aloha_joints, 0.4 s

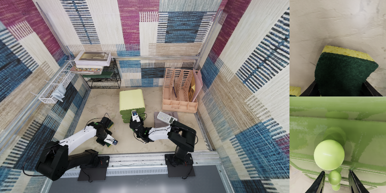R joints 64 97 43 28 43 19, 291 21 133, 90 29 -33, 30 -95 -1, 37. L joints -22 70 32 -51 -1 94, 149 246 24, 0 1 -100, -90 44 0, 59. Camera -123 -54 893, 63 -2 -77, -3 -100 0
[-0.378, 1.217, 0.561, -0.899, -0.021, 1.646, 0.65, 1.115, 1.687, 0.751, 0.483, 0.757, 0.333, 0.41]

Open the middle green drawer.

[-0.378, 1.219, 0.560, -0.896, -0.021, 1.646, 0.60, 1.118, 1.719, 0.759, 0.466, 0.749, 0.335, 0.40]
